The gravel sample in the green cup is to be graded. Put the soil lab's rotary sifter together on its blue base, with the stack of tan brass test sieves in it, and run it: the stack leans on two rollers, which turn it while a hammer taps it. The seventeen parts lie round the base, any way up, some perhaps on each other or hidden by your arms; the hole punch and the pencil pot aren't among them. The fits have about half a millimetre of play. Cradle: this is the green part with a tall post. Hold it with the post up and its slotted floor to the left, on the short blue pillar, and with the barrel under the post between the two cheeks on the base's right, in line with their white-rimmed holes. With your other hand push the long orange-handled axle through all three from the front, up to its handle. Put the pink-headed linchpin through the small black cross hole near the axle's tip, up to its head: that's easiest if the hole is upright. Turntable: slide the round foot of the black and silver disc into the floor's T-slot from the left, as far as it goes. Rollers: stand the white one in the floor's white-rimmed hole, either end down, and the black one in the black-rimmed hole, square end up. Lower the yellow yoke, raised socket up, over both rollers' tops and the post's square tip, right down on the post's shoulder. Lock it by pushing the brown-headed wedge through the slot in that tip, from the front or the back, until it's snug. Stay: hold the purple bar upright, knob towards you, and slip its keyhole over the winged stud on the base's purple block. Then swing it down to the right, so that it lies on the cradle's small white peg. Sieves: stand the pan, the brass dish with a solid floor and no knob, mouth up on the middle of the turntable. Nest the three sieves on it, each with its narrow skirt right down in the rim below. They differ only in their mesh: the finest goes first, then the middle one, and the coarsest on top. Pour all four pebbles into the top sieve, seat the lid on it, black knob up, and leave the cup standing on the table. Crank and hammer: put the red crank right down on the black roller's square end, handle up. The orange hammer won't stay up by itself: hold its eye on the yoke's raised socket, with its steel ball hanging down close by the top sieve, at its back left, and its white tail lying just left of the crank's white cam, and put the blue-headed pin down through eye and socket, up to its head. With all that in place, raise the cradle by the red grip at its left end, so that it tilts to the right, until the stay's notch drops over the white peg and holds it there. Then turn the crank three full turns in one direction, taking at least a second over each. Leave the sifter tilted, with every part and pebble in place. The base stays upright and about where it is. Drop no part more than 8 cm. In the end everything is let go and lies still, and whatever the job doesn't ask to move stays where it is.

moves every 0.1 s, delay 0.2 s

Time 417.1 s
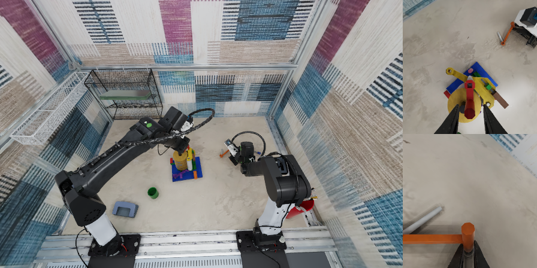C551 R545694374479560577577462551011 L479640347525587542584502446029

L490481487504512510500
L488476486506514511500
L488470483508518513500
L487466482509520514500
